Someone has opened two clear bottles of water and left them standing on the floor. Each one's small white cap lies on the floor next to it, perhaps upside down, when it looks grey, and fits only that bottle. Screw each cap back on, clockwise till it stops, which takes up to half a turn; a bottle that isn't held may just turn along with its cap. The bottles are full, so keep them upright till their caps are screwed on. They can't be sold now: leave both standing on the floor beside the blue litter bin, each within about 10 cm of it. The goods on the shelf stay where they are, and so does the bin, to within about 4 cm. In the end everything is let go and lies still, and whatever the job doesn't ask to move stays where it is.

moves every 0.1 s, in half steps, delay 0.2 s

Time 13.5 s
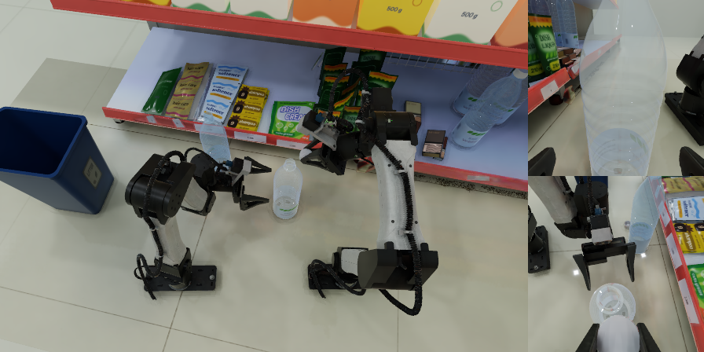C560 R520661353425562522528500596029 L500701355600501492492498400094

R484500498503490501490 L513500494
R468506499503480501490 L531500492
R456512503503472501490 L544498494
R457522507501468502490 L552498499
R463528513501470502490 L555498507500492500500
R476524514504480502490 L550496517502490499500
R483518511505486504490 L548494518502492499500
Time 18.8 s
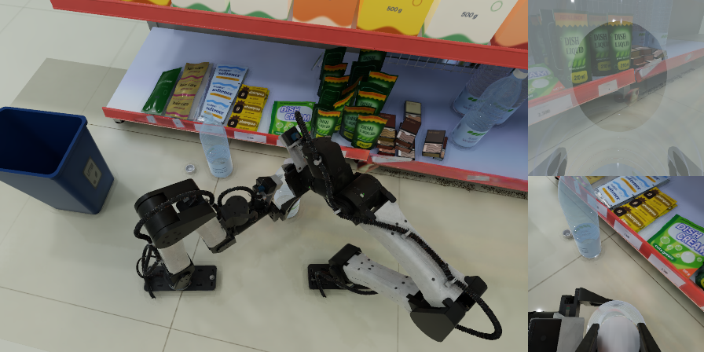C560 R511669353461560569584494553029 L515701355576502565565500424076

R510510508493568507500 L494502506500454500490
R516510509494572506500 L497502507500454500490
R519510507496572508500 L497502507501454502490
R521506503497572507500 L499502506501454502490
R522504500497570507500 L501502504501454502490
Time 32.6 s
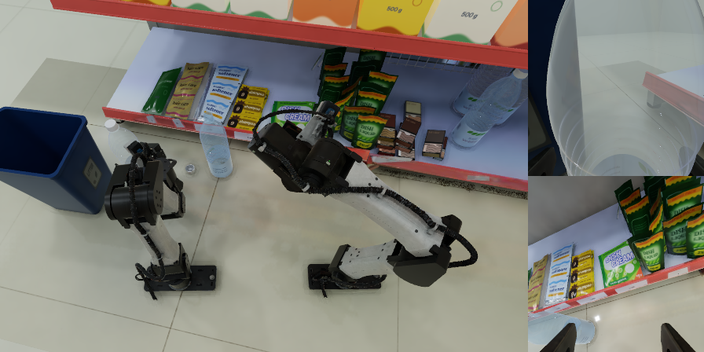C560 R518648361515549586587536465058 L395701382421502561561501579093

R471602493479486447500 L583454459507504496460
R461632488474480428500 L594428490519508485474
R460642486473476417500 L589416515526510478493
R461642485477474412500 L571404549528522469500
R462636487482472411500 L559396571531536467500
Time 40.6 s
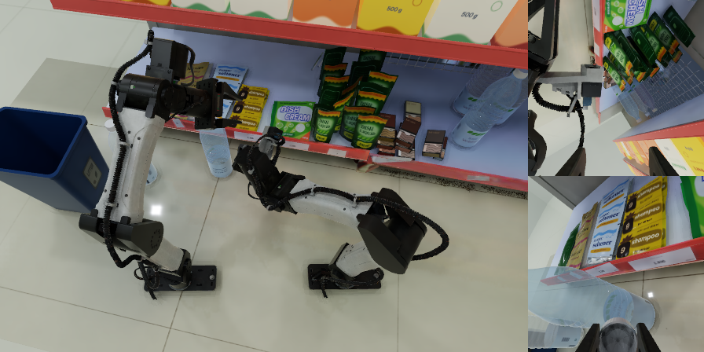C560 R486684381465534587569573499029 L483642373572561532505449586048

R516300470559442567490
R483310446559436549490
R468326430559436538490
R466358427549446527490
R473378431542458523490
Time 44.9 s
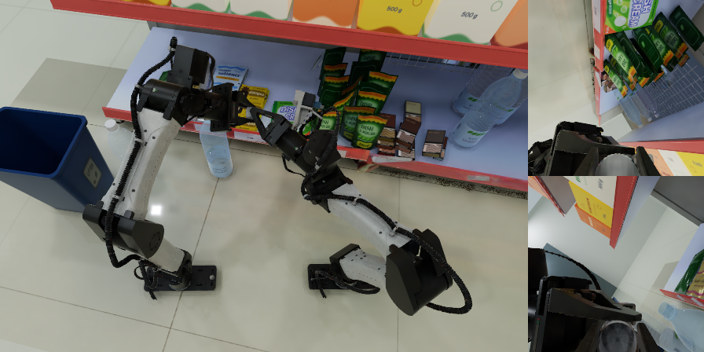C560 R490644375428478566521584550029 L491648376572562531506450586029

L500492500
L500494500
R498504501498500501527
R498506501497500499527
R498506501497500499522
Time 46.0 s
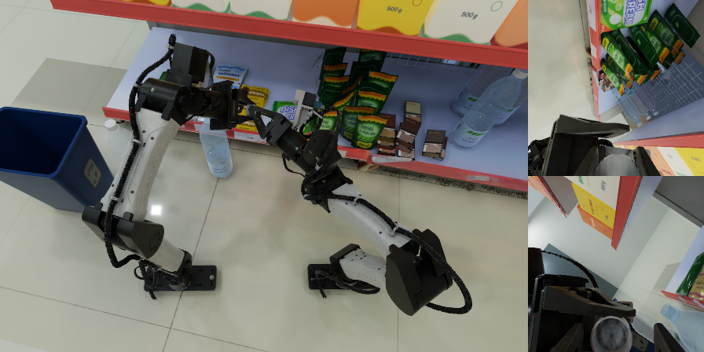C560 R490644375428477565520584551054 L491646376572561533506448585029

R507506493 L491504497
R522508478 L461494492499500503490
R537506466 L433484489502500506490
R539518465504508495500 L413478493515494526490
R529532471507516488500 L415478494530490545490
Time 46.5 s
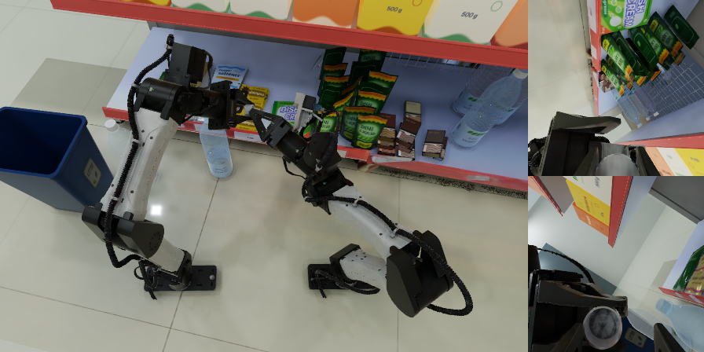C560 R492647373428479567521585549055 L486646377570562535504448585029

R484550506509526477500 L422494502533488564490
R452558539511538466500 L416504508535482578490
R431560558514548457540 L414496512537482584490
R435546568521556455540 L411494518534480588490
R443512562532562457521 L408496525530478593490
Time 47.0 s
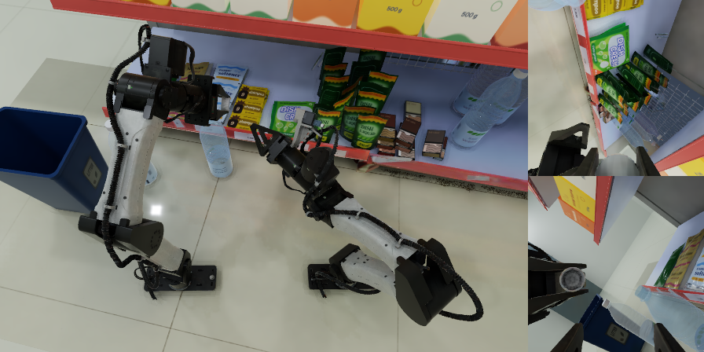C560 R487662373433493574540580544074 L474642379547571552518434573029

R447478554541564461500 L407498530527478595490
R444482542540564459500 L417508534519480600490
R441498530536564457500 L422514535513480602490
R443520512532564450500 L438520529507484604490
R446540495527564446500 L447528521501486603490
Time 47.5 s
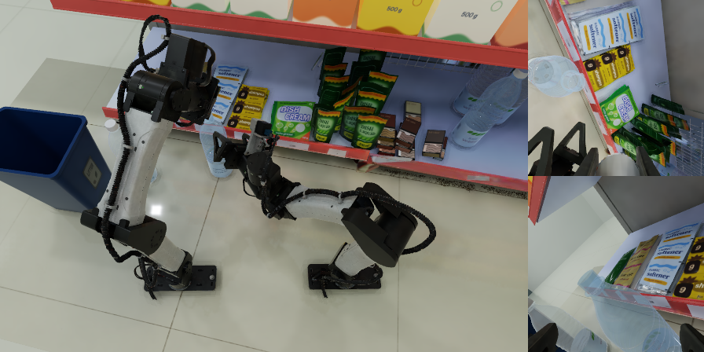C560 R469676381457503590577553535094 L464643385504574567547440565029

R458556484522564442500 L464542512494492603490
R471570481518564440500 L476558504486496601490
R489566495513558448500 L484566498480498593490
R501562504509552456500 L487560494481500583490
R509538511506540469500 L482538491487500567490
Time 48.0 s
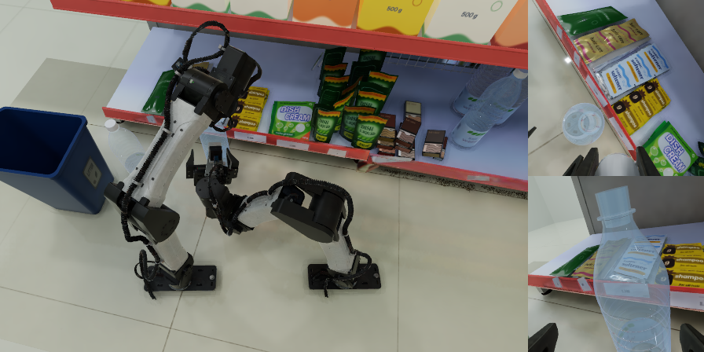C560 R456695378488504599599512511094 L465654389466568565571474565029

R507520510504530481500 L477520487491500552490
R502502503503518491500 L472502487495498539490
R498496501503510498500 L472498490497498531490
R497498499504506499500 L474498491496498527490
R494500499 L477500491495498525490
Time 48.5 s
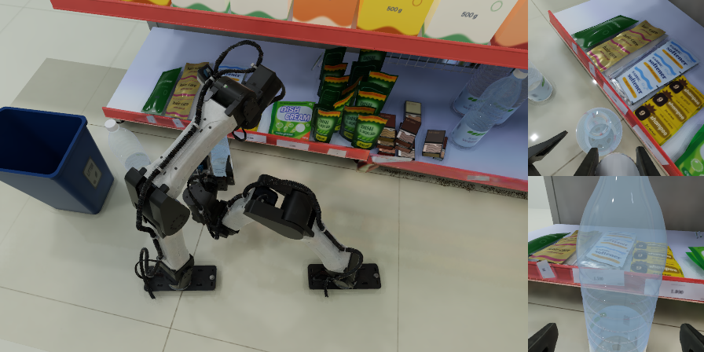C560 R458701380506502600600497494094 L466659389454563563576491564029

R492502498 L479500490494498523490
R492500498 L479500490494498523490
R492500498 L483500492496500519490
R493498497 L487498494497500514490
R494500499 L491498497498500508490
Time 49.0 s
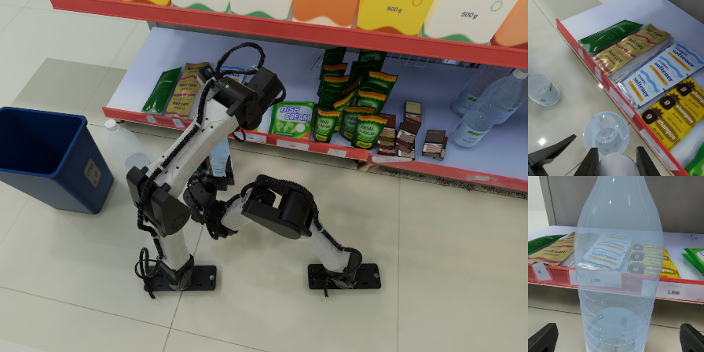C560 R458701380508501600600497492094 L465659388450561562576498565029

R496500498 L495496496
hold
hold
hold
hold
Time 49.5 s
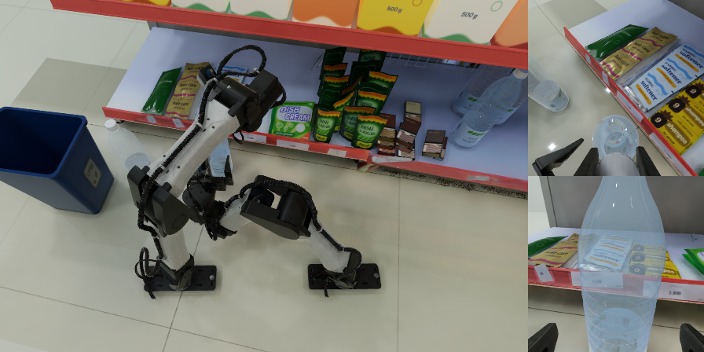C560 R457700380508500600600497492094 L463659388447559561576502565029

hold
R501502509 L494500506
R503502515 L489502512
R505502533 L477508523
R507502546 L467512534504498495490
R508502559 L465514538506498491490
R509504568 L473508535511500488490
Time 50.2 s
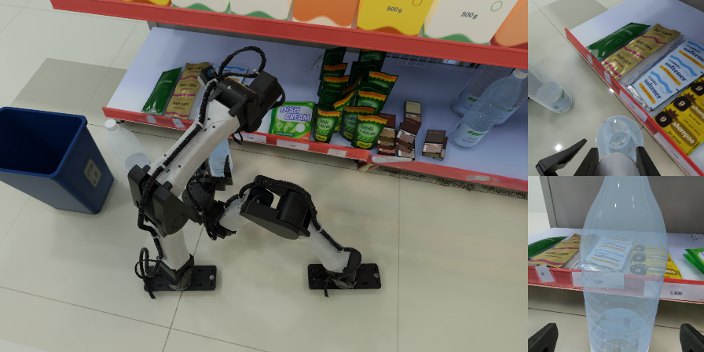C560 R457700381509500600600498491094 L461663389444559558576508564029

R503506563 L488498525513502484490
R499508553497494495500 L497498517511504483490
R497510538496492493500 L502498513509502484490
R496510529496492493500 L503496508507502486490
R497512521496494493500 L501494504506502487490
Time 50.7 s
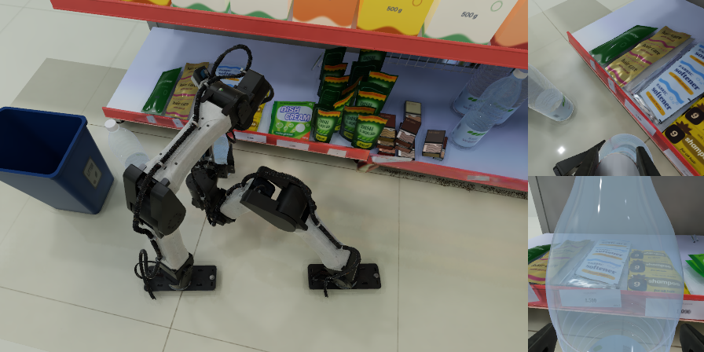C560 R459699391511499599599500489094 L457666393444557559576507565029

R497512517496494493500 L499492503506500487490
R500514514496496493500 L499492503504500485490
R500514514496496493500 L499490503506500484490
R502512513497496495500 L500496500506500487490
R502512513497496495500 L501502502506500491490
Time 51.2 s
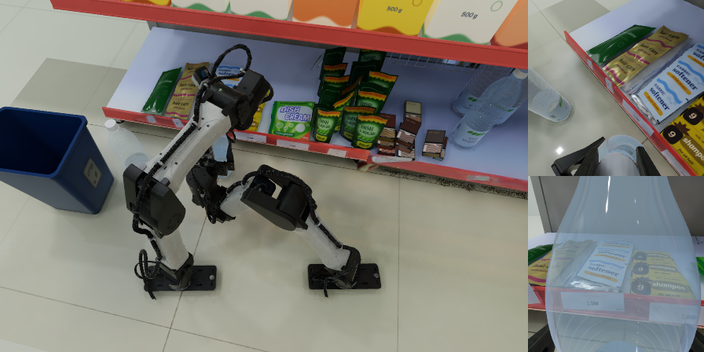C560 R458699392509499600600500491094 L457666394445559559576506565029

R502510513 L502514503504500495490
R500508507 L503524505
R499506503499498498460 L502528503
R499502498500500500460 L501522502
R496500498500498500460 L503512501
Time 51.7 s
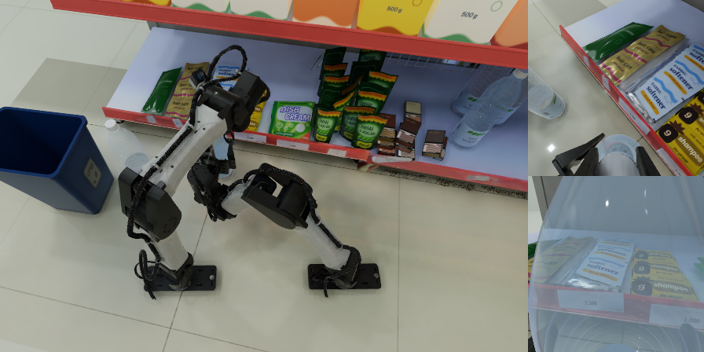C560 R459701394508501600600497492078 L456668394447559561576502565029

R496500498500500500460 L503512501
R497500499500500500460 L503512501
L503512501
L503512501
L503512501
L503512501
L503512501
L503512501
L504512499
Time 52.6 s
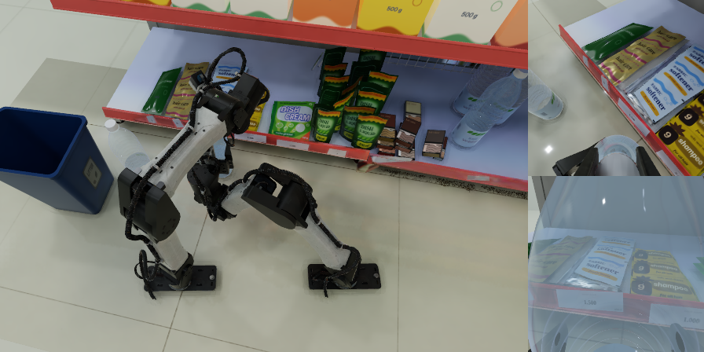C560 R459701394508501600600496492078 L456668394447558562576500565029

L504512499
L504512499
L503510498
L502510499
L502510499
L502510499
L502510499
L502510499
L502510499
L502510499
L502510499
L502510499
R499500498501496502490 L502514499497504499509
R499500498501494502490 L503518501497508499500
R499500498501488502490 L504518502496518501500
R499500498501480502490 L505516504494526502500
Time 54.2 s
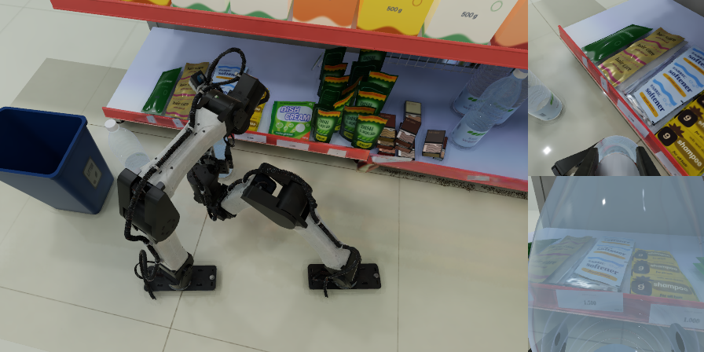C560 R459701394508501600600496492078 L456668394448557563576498564029

R496500498501468502490 L508518504491538501500
R495500496498460501490 L508518504489546502500
R495500496498456501490 L511518505488554503500
R498500497498456501490 L512518504489560505500
R499500496498456501490 L515518504488562508500
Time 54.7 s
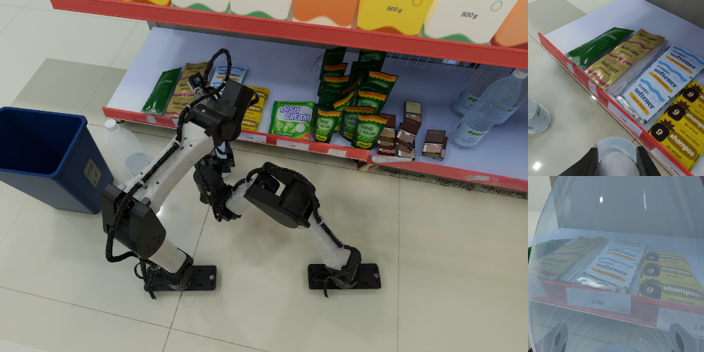C560 R457701394493500600600497507078 L456668394462556574587496549029

R501500494498456501490 L517518503488564508500
R503502493496456501490 L517518501489562509500
R503502493496456501490 L516518499489562509500
R502502492496454501490 L515518497492562510500
R499502488496454501490 L514518496492562510500
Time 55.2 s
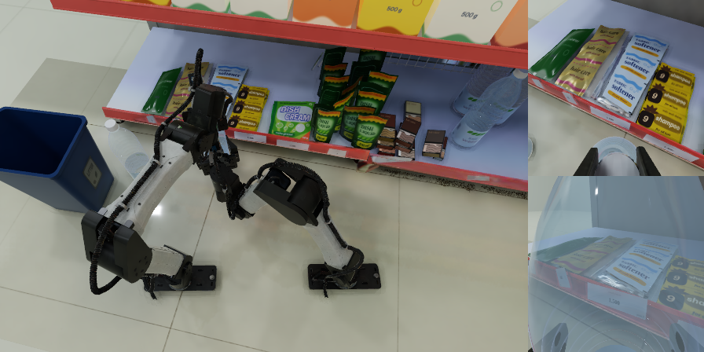C560 R457701395469500595595497531078 L457668396490556582599496515029

R498502487496454501490 L512518492492560510500
R497502485496454501490 L509516489492560510500
R498502482496454501490 L510514486494558509500
R497502481496454501490 L509512484497558509500
R498502479494454499490 L509510482497558509500
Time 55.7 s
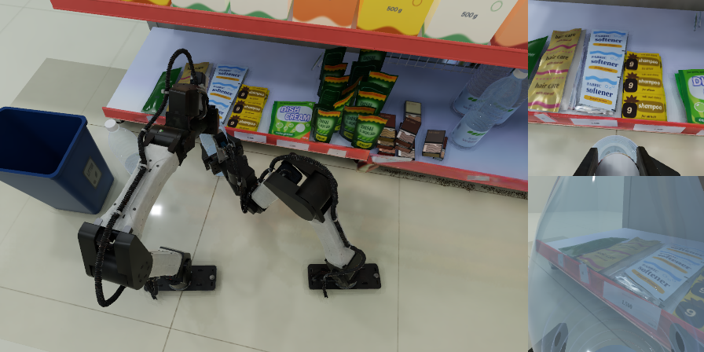C560 R456701396446500584584497554078 L459670396519558579598497479029

R501502480493454500490 L512510482496560508500
R506502479493456500490 L515510483494562506500
R506502479493456500490 L516508484494562506500
R507502478493456500490 L514508481494560506500
R504502478493456500490 L511508481494560506500
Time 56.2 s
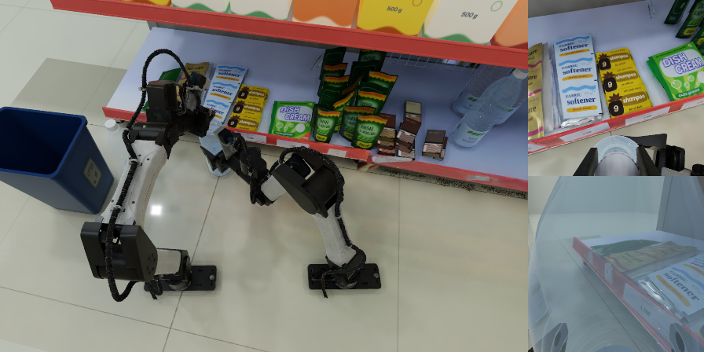C560 R455701395425499566566497575078 L460670396545557569584499446029

R502502477492456498490 L508506480494558506500
R498502479492456498490 L505506482496556508500
R497502481494456499490 L502504482496556508500
R496502479494454499490 L500502478497554509500
R496502476494456499490 L499500477498550508500
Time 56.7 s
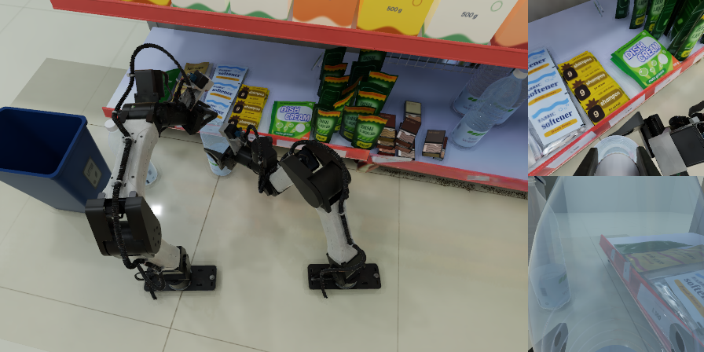C560 R456701395412500547547498588078 L462670396566557548560498420030

R495502474494460499490 L498498475500542507500
R495502474494468499490 L498498475500534507500
R494502473493474500490 L497496478500526507500
R495502474493480500490 L497496481499516506500
R496502476493484500490 L498496482498510504500
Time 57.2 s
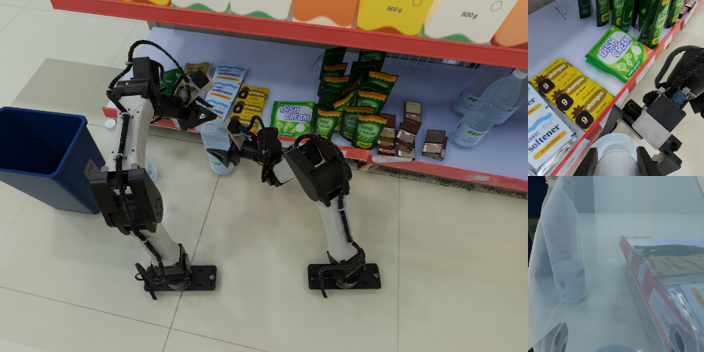C560 R456701395405500532532497595078 L462670395575558531539499408030

R497502478492486498490 L496496483498506504500
R497502481492488498490 L498496487498504504500
R498502482492490498490 L497496488498504504500
R499502488492494498490 L497496492
R500502493493498500490 L497496495
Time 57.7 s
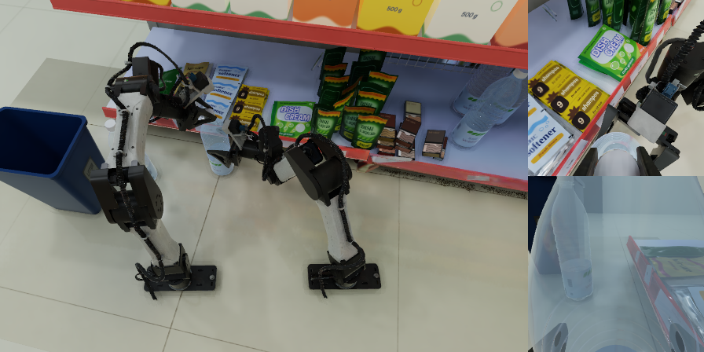C560 R456701393404500527527497596078 L462670393576558528535500406030

R501502494493500500490 L498496497
R501502497493500500490 L499496498
R502502499493502500490 L498496501
R502500499493502500490 L498496501
R503498501494502499490 L498496501
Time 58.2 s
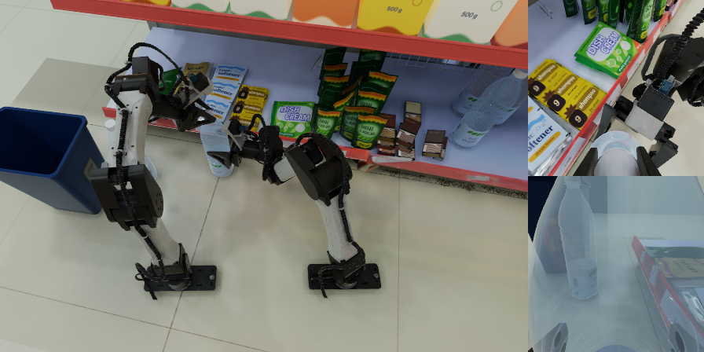C560 R456701393403500525525497597078 L462670392576560527534499406029

R503500501494504499490 L498496501
L499496503
L499496503
R503500505 L499496503
R502500506 L499496503
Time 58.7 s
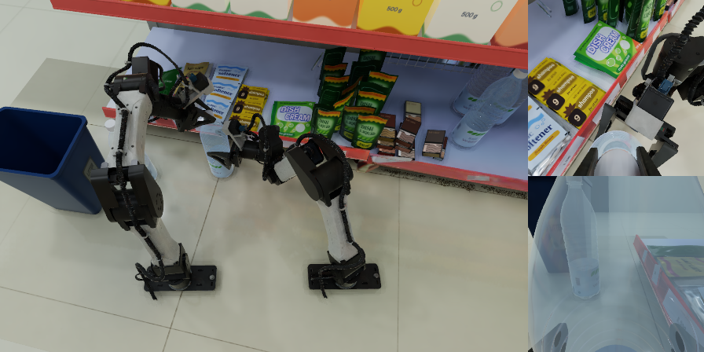C560 R456701392403501524524499597078 L462670392576560526534498406029

R502500506 L499496503
R502500506 L499496503
R501500504498502501517 L499496503503498501490
R502500506498502501517 L499496503
R501498504501502502515 L499496503
R500482507521502503500 L501496504
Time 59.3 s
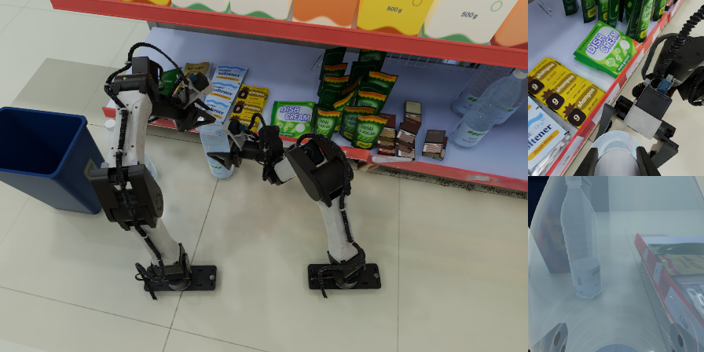C560 R456703391403505524524509597094 L462670392576560526534498406029

R498476508528502503500 L499498503
R499476506528500503500
R499476506528500503500
R498478504524500503500
R504482502519500504500
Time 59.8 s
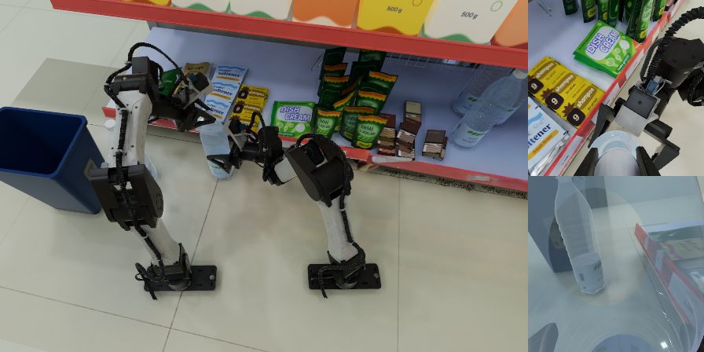C560 R456703391403505525525509596094 L462670392576560526535497406029

R510488501513500501500
R528494496507500500500
R545500489
R577498478 L504482502508504497490
R599488472 L509468503514504493490
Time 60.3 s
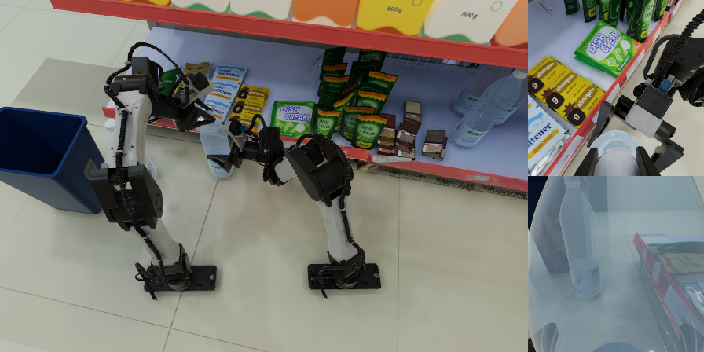C560 R458703391403502526526502597094 L462670392575560527535497406029

R595476441493498497500 L517434501524508486490
R581470412486496493500 L524400501533512478490
R558478403478496488500 L527382497537514476490
R545498417470498484500 L530362494540514473490
R532530440467498483500 L528354491540512473490
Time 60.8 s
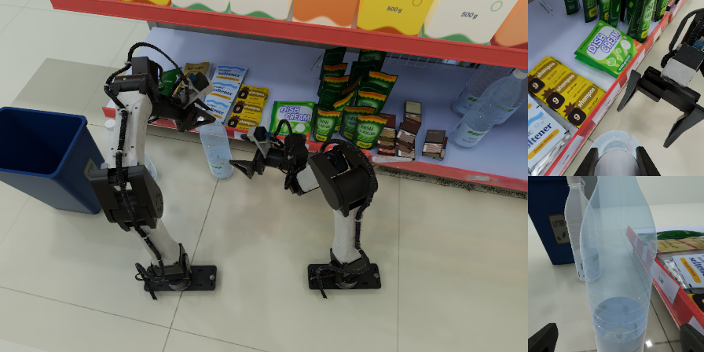C560 R476696381405504530530503595094 L461670392575560527535498406029

R526552456465500483500 L524356486539510472490
R518554473468500485500 L516366477534504472490
R513544484475500488500 L507372471534496472490
R511532491483500492500 L494370463538484474490
R509526492485500496500 L485376460542476477490
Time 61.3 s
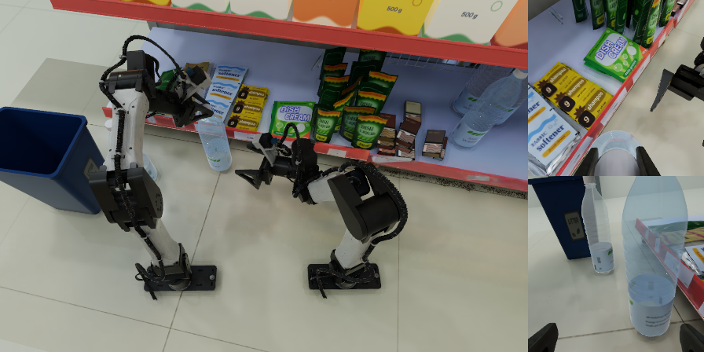C560 R480697374405512529530510595094 L460665393574559532540500408029

R510522493487500494500 L470380462545462482490
R509522492487500494500 L457384471548454485490
R507520493488500496500 L445382479552446487490
R506512494492498498500 L438376486555442489490
R502506496 L432368492560438493490
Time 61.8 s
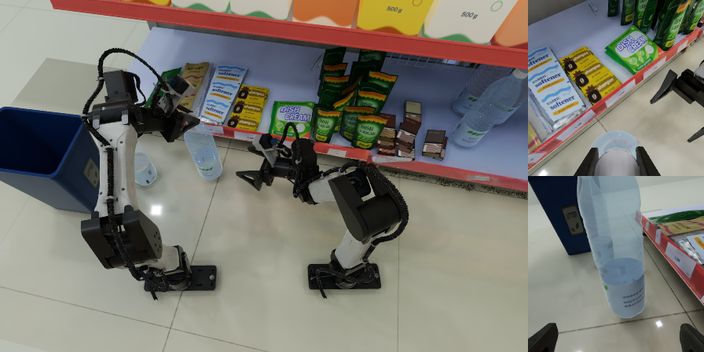C560 R480699374406515529531513594094 L449662382560557556568500427028

L429360494563438497490
R499498496 L425354492565436500490
R497498495 L420350491566434502490
R498498497 L414346490568430505490
L408342489568428508490
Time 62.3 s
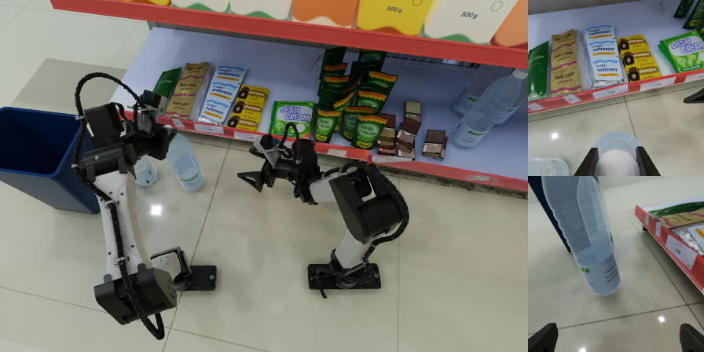C560 R481700373406517529531515594094 L435661373527555579594500467028

L402338491569426509490
L397332489573422512490
L391332488573420512490
L386330487574418513490
L381328488573414516490
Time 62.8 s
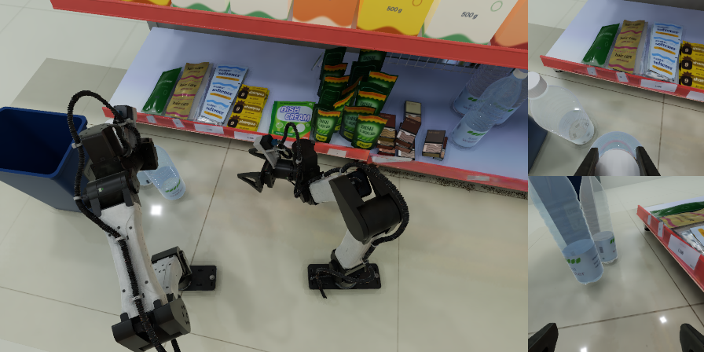C560 R481700373405517528530516594094 L420662364488555583599499515028

L377328486573412516490
L376330487573412519490
L375334485571410520490
L380344493568416522490
L385352497566420523490
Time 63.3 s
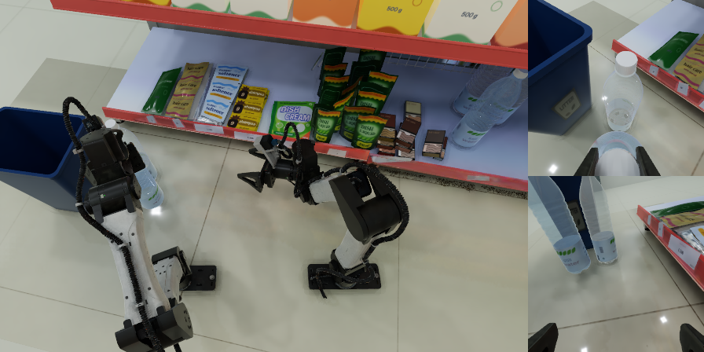C560 R481700373405517528530516594094 L403662357451555568581499559028

L397354501564430527490
L406354503566436531490
L422356509565450533490
L431362512564458534490
L445374518558468533490
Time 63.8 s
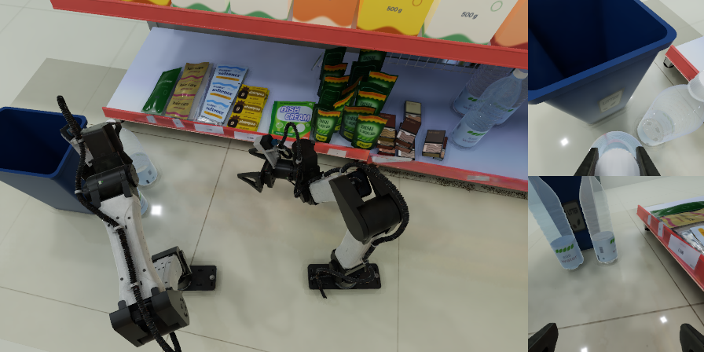C560 R481700373405517528530516594094 L391665354432556548557500582028

L453386519553474532490
L460414519542480527490
L466436521530486523490
L471454517521488517490
L477476513511492512490
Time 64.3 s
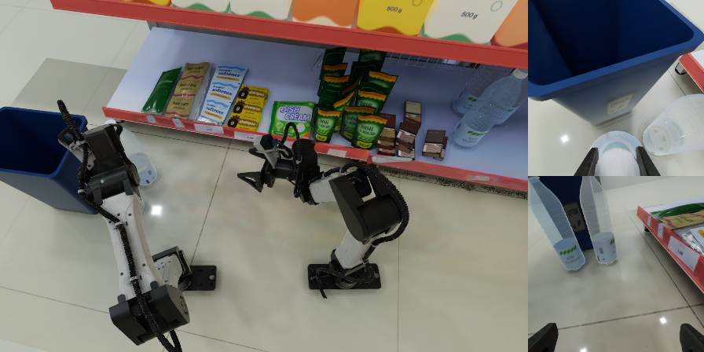C560 R481700373405516528530515594094 L389670354429555544552499585028

L481492511504492509490
L486506507499494506490
L484504506498494504490
L487504506498494504490
L487504506498494504490
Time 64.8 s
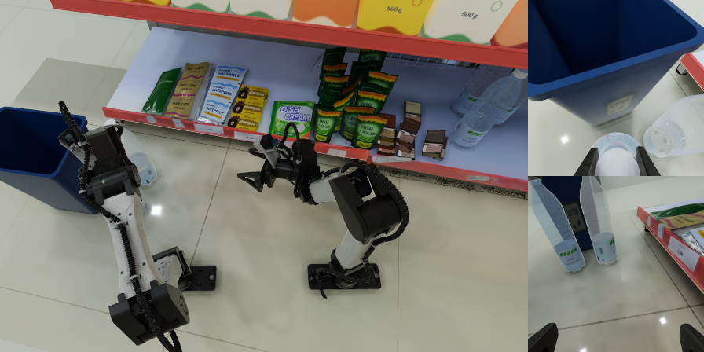C560 R481700373405516528530515594094 L389670354429555544552499586028

L487504506498494504490
L487504506498494504490
L487504506498494504490
L487504506498496504490
L489502502
L493504500
L497504499
L497504499
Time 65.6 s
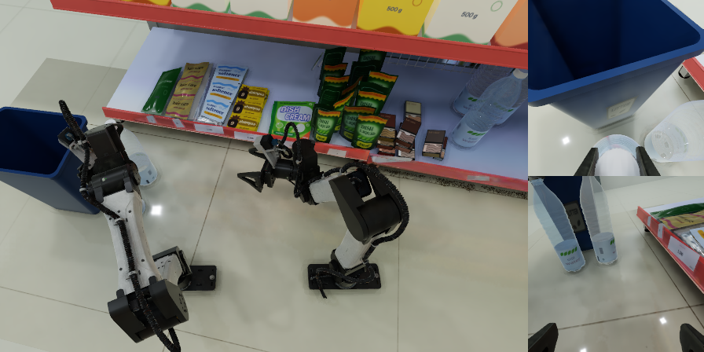C560 R481700373405516528530515594094 L388670355427553543550499587028

L499504498
L499504498
L501504497
L501502497
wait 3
L501504497
L501502497497500499537
L501502497497500499537
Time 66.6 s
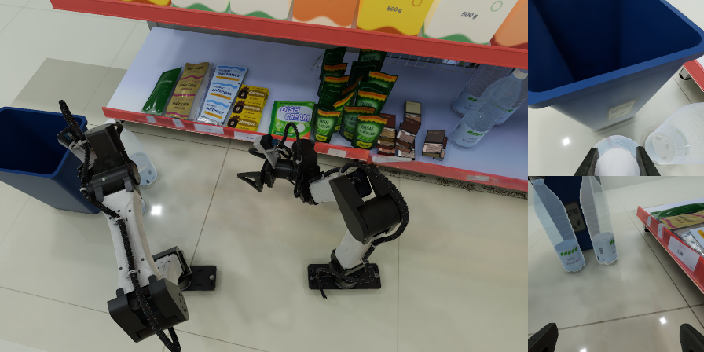C560 R481700373405516528530515594094 L387670355427553543550499587028

L502502499497500499522
L503498498
L503498498
L503498498
L504498499
L504498499
L506492498
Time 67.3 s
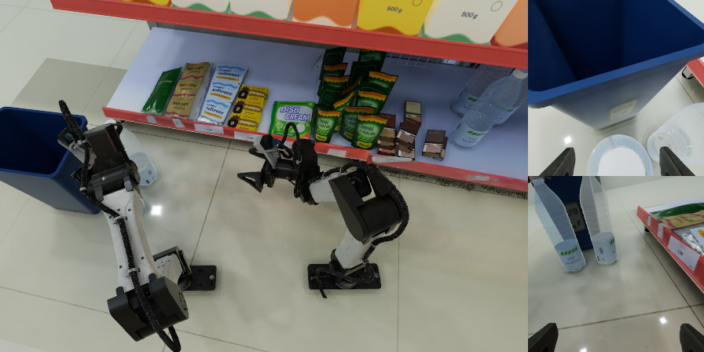C560 R481700373405516528530515594094 L387671355426554541549501587064

L508486497
L522466490
L533446485
L542414477513502513500
L547400466520500523500
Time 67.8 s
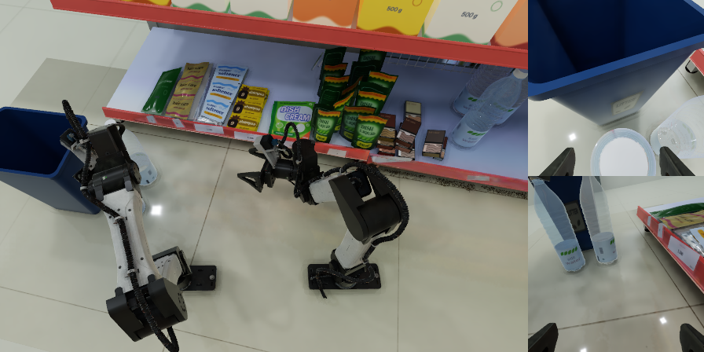C560 R481700373405516528530515594094 L389669354427555540551503586064

L533418466526496531500
L511436473528492534500
L494462480523488528500
L491476494517490522500
L495474503516494516500
